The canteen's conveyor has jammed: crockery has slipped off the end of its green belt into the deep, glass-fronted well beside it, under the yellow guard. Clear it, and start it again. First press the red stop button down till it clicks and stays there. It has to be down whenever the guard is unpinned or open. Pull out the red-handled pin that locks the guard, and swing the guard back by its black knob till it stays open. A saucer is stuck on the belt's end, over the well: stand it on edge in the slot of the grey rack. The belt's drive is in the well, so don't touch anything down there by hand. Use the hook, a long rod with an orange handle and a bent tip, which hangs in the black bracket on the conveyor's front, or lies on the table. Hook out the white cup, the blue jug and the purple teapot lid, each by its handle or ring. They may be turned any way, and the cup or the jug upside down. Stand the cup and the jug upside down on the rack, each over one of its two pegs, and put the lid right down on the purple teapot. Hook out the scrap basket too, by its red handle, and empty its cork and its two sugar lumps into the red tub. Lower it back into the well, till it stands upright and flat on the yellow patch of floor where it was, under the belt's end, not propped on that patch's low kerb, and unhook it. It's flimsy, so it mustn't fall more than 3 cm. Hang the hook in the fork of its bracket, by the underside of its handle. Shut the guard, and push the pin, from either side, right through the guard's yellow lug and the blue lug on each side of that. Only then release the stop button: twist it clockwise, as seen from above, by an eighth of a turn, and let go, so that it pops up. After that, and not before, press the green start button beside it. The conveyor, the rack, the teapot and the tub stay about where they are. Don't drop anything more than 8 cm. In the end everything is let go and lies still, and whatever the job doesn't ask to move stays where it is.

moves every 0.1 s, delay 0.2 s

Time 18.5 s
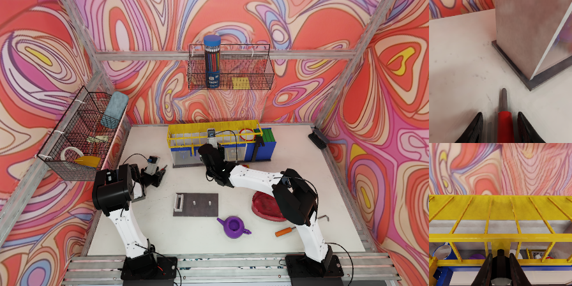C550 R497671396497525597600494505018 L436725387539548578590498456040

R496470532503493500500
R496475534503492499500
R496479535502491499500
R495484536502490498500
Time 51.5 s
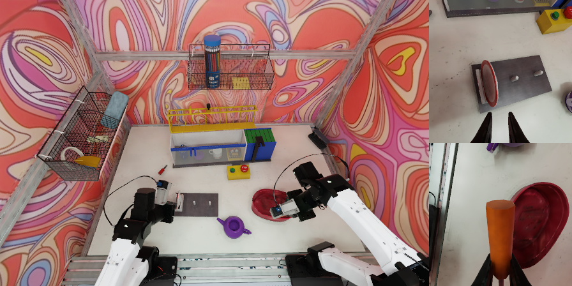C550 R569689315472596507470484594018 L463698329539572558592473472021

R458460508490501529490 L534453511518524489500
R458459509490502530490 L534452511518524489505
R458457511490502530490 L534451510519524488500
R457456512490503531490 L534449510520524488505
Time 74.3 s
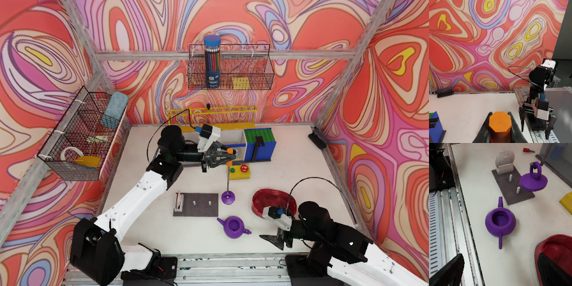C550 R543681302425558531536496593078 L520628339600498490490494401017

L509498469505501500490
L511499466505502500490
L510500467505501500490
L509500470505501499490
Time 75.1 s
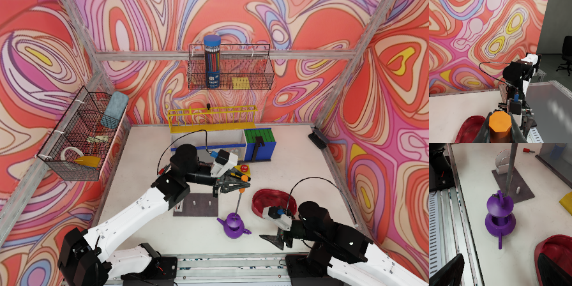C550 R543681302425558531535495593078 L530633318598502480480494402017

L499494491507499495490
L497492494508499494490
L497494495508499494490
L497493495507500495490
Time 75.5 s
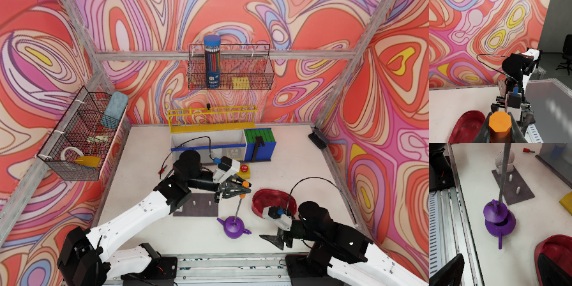C550 R543681302425558531535495593078 L531639317598504481481491402017

L497493495507500495490
L497493495507500495490
L497493494507500495490
L498491495507500495490
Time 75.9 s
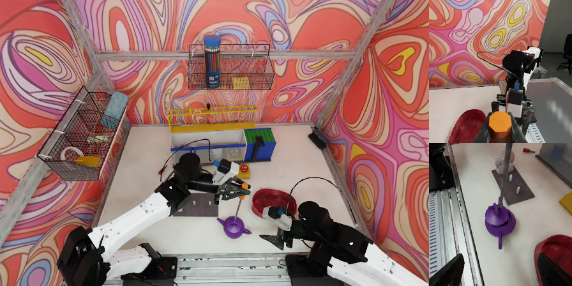C550 R543681302425558531535495593078 L530641316598504481481492402017

L498489495507500495490
L498488495506500496490
L498488495506500496490
L498488495506500496490
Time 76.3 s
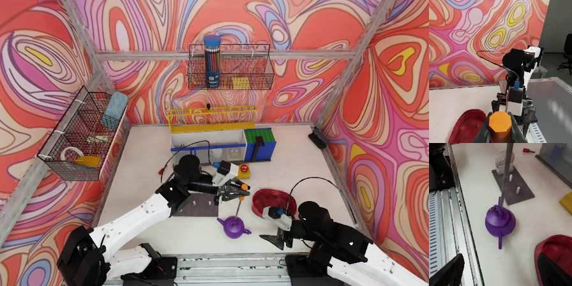C550 R543681302425558531535495593078 L530643316598503481481493402017

L498488495506500496490
L498488495505500496490
L498490496504500497490
L498494498503500498490
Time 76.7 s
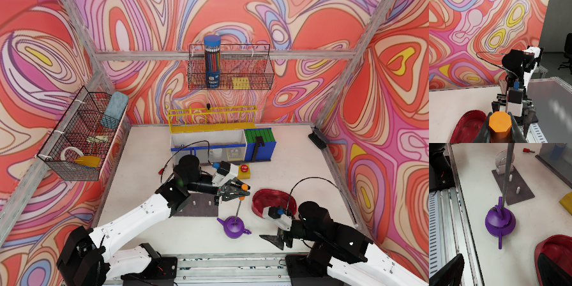C550 R543681302425558531535495593078 L530642316598502481481495402017

hold
hold
hold
hold
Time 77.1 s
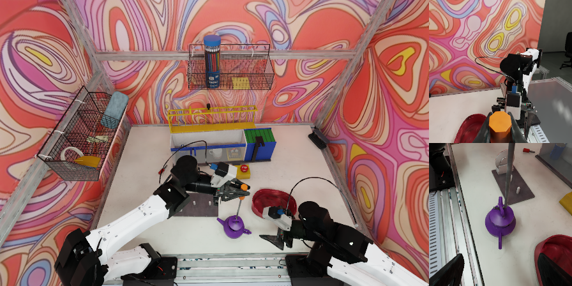C550 R543681302425558531535495593078 L530639315598500481481499402017

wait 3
L499503501
L497506502
L496508501
L496509501
L496507501
L496506500
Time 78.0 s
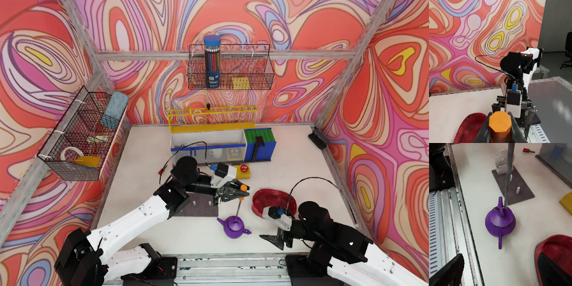C550 R543681302425558531535495593078 L530641315598501481481499402017

L495504498
L494502497
L493499497
L493498496
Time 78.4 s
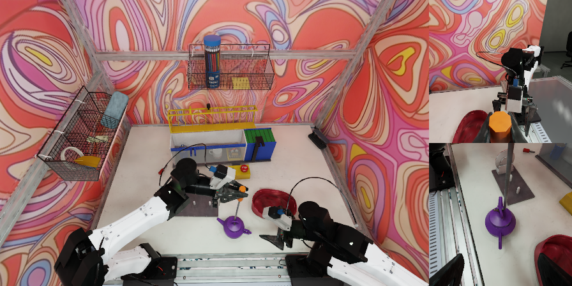C550 R543681302425558531535495593078 L529644316598501482482498402017

L496502497
L499506497
L501508499
L501508500
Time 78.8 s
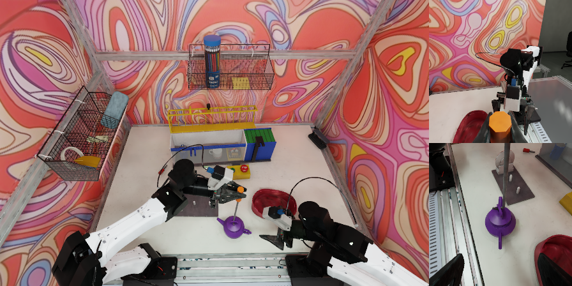C550 R543681302425558531535495593078 L528643315598501482482499402017

L502507500
L502507500
L502506500
L501507501
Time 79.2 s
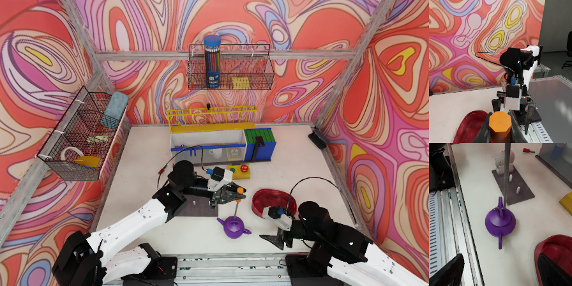C550 R543681302425558531535495593078 L527644315598500482482500402017

L501507501
L501506500
L501505500
L501502499
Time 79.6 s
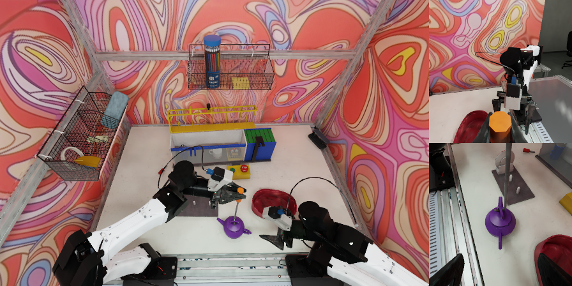C550 R543681302425558531535495593078 L528645315598500482482500402017

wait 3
L500503500
L500506500
L500508500
L500505500
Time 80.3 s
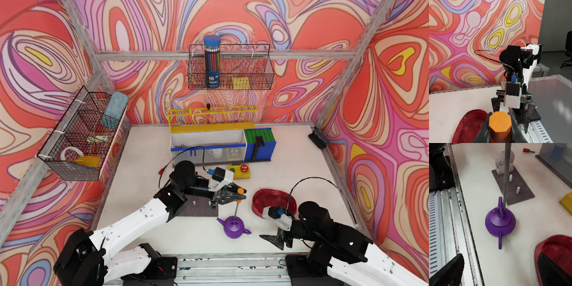C550 R543681302425558531535495593078 L528646315598501481481499402017

hold
hold
hold
L500499500503499499490
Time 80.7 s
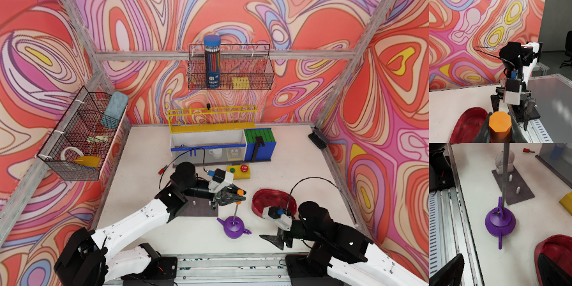C550 R543681302425558531535495593078 L528648315598501481481498402017

L500499500505499499490
L500499500507499499490
L499499501508499498490
L499499501509499498490
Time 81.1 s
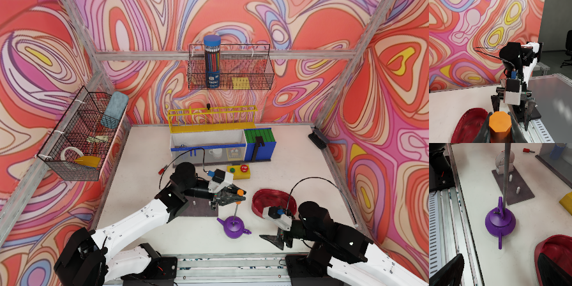C550 R543681302425558531535495593078 L528648315598501481481500402017

L500499501510499498490
L500499501510499498490
L500499501510499498490
L500499502507499499490
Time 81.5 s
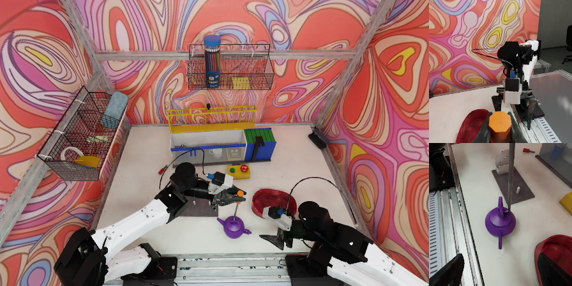C550 R543681302425558531535495593078 L528648314598501480480507402017

L500499501505499499490
L500499502503499499490
L500499502
hold
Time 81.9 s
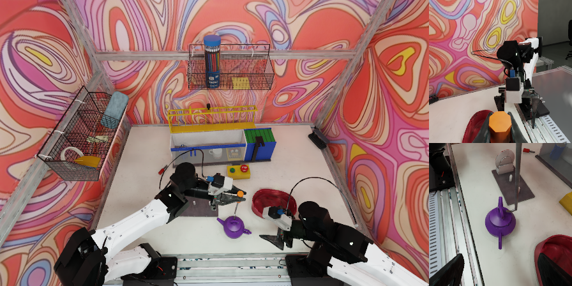C550 R543681302425558531535495593078 L528648315598501480480513403017

hold
hold
hold
L500485501
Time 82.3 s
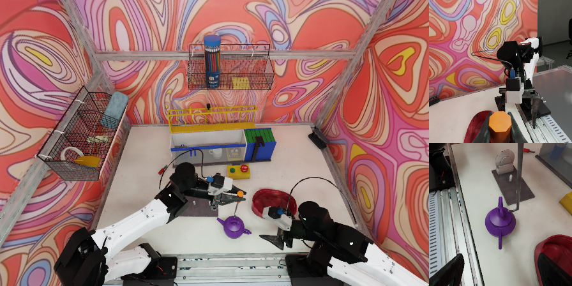C550 R543681302425558531535495593078 L528647315598500480480515403017

L500470501
L498455503499497500490
L496445505500496499490
L494460503499496500490
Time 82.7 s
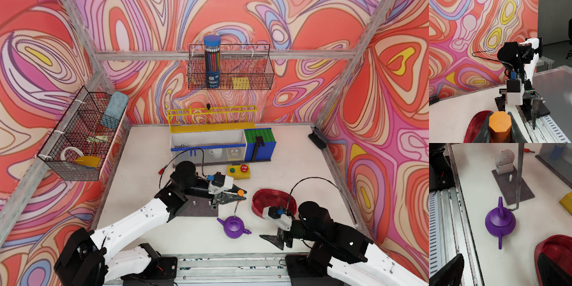C550 R543681302425558531535495593078 L528644315598501480480514403017

L488478512496489500490
L483493521493482499490
L478495529492475498490
L476496531491473497490
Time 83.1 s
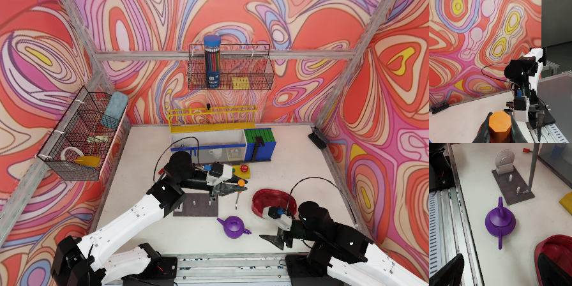C550 R543681302425558531535495593078 L527633316599499484484517403017

L475493533492472496490
L475494535491471496490
L474496536491471495490
L474497536491470495490
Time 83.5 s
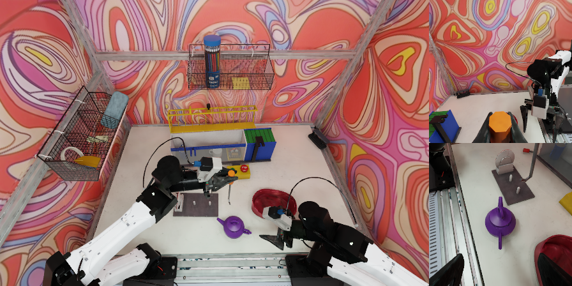C550 R543681302425558531535495593078 L521632324600496508508513401017

L473498536491470495490
L472496536491470495490
R493500514502507500500 L471496535491470494490
R487501528503514501500 L471496534491471494490
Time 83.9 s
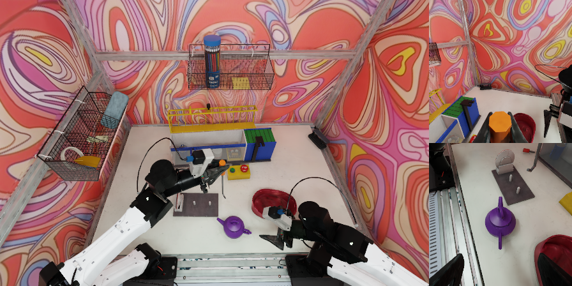C550 R543681302425558531535495593078 L514631334594494535535506407017

R486501529503514502500 L477497526493477495490
R484502535503518503500 L477497524494478495490
R483501540505521504500 L476495524494477495490
R485503534504518504500 L480494520495481495490
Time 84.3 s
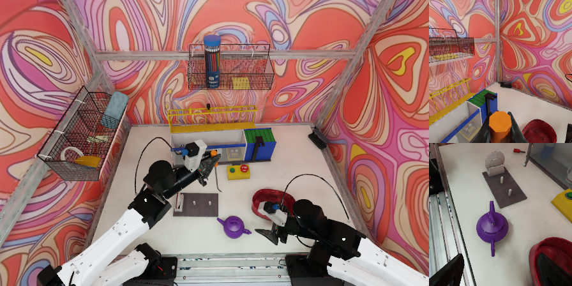C550 R540681308428558539543494590078 L506631344579494561561498420017

R485504538504520504500 L479492521495480495490
R485500541505522506500 L478490523496478494490
R486499534505518505500 L481488519497482495490
R485499536505520505500 L479485521497480494490
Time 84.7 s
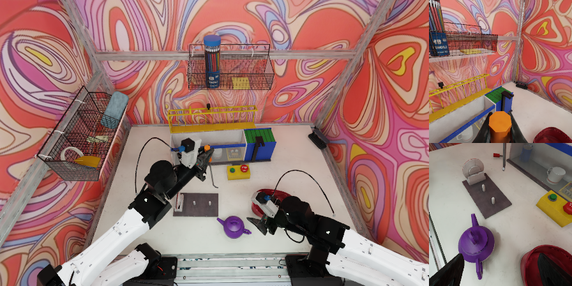C550 R536682317434556550556492583078 L501632350568495574573494432017

R484494540507522507500 L477483522497478493490
R486489534507518507500 L480483518498482493490
R483487537508519508500 L479485519498480493490
R481487538508521509500 L477486520497479493490
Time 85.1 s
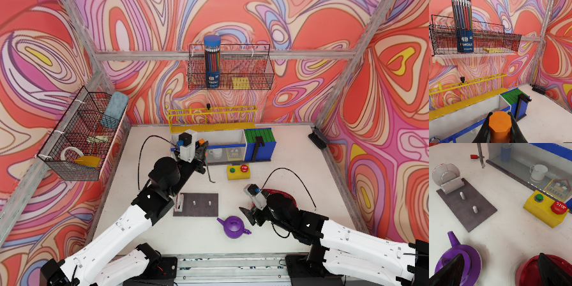C550 R531686329446556563571490570078 L496632358550498587586490450017

R481488534507518508500 L480485518498481494490
R479494534507519508500 L479485517498481494490
R478497534507520508500 L478486517498481493490
R476500533507519507500 L479487517498481493490
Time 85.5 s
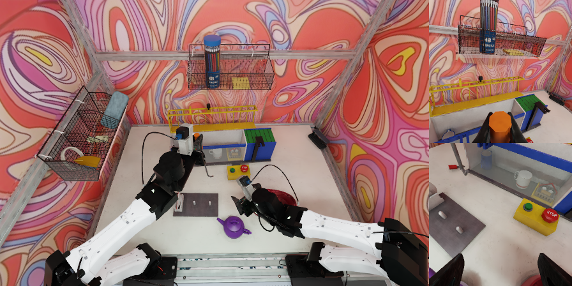C550 R525687340456552573582489557078 L490631364533500595594486468017

R475503532507519507500 L479488517498481493490
R475502532507520507500 L478488517497480494490
R474504532507520507500 L478487517498480494490
R474507532507520507500 L477488517498480494490
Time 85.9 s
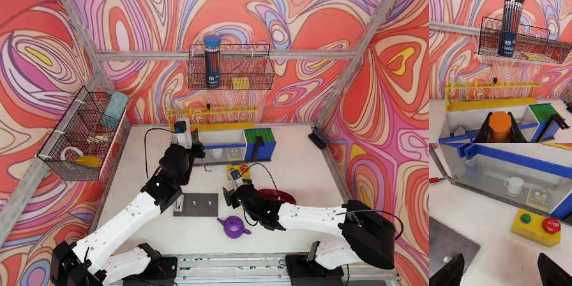C550 R517690350468548581590488542078 L486630369516502599597483485017

R476509531507521506500 L476490518498480494490
R477510530506520505500 L475492518497480494490
R477512529506520505500 L475492519497479494490
R478514528505521504500 L476493519497479494490
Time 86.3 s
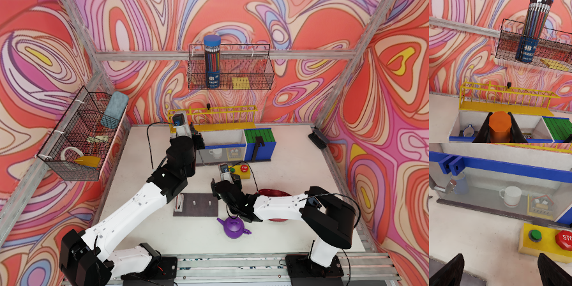C550 R507693361480543588596491526078 L481629375498505600598480503017

R480518526504521502500 L476495519497479494490
R481521525503521500500 L476498519497479494490
R484524524503521499500 L475499520497479495490
R485525523502520498500 L476499519497479495490
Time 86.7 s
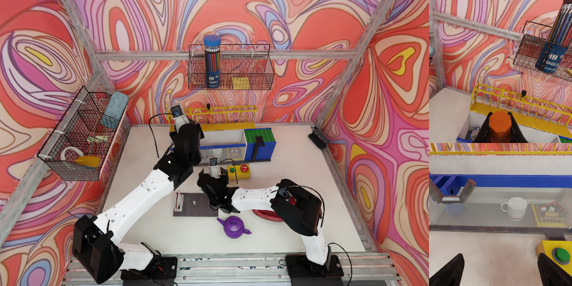C550 R498694372492538592599496510078 L477629382481508598595477520017

R495523512501515497500 L473500523497477495490
R506519502500510495500 L471501526496474494490
R512515496500507494500 L468503528496472494490
R510512496500505495500 L467506527495471495490
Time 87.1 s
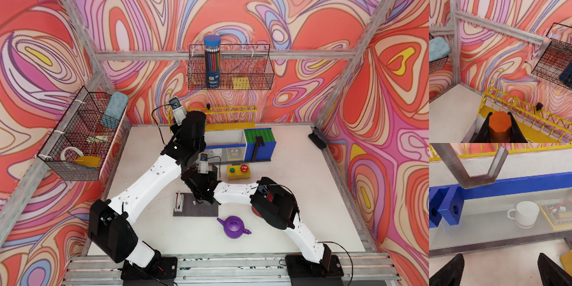C550 R489698382506535593600500493078 L471629391461513591587475541017

R508511496500504496500 L474517524493473497490
R506511496500503496500 L481527523491474499490
R505510497500503497500 L487525511492482500490
R503509497500502497500 L497532503491489503490
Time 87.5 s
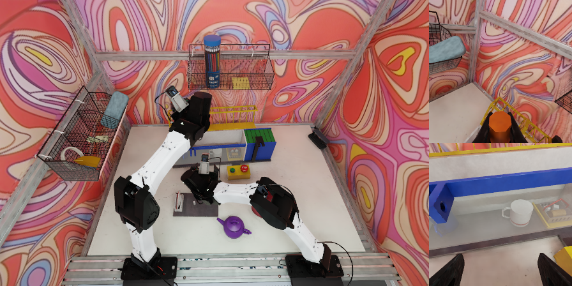C550 R491699381510536593600499490078 L465629402442518579574471561017

R501506497 L502532496491493505490
R499501498 L507527498494495504490
R498498499 L507522500496496504490
L509519500497497504490
